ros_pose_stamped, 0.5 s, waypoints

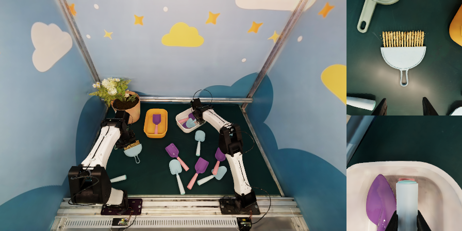R 574 -165 56, 54 -23 -81, -74 -59 -32, 22. L 288 301 148, 19 0 -98, 47 -88 10, 43. Camera -116 70 872, 65 -3 -76, 0 -100 3
right_pose: {position: {x: 0.5743, y: -0.1653, z: 0.0564}, orientation: {x: -0.837, y: 0.452, z: -0.308, w: 0.027}}
right_gripper: {position: 0.0220}
left_pose: {position: {x: 0.2876, y: 0.3014, z: 0.1478}, orientation: {x: 0.964, y: 0.248, z: 0.093, w: 0.026}}
left_gripper: {position: 0.0427}

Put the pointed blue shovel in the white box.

right_pose: {position: {x: 0.5734, y: -0.1656, z: 0.0567}, orientation: {x: -0.837, y: 0.452, z: -0.308, w: 0.025}}
right_gripper: {position: 0.0348}
left_pose: {position: {x: 0.2864, y: 0.2991, z: 0.1477}, orientation: {x: 0.965, y: 0.244, z: 0.093, w: 0.023}}
left_gripper: {position: 0.0436}
